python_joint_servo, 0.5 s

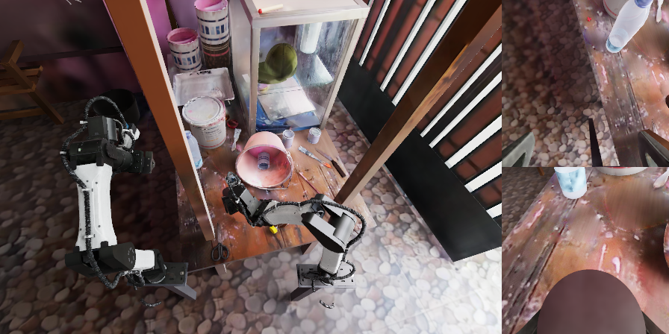R joints 58 103 53 10 16 21, 286 58 75, 63 48 -61, 53 -84 -11, 60. L joints 12 78 99 -83 7 12, 281 347 305, 48 -3 -87, -3 -100 1, 93. Camera -172 -15 973, 56 -1 -83, 1 -100 2
right.servo_j([1.011, 1.791, 0.922, 0.182, 0.279, 0.366])
right.gripper.move(0.060)
left.servo_j([0.209, 1.356, 1.727, -1.452, 0.126, 0.206])
left.gripper.move(0.093)

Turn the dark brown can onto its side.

right.servo_j([0.955, 1.763, 1.202, -0.539, 0.136, 0.690])
right.gripper.move(0.018)
left.gripper.move(0.094)
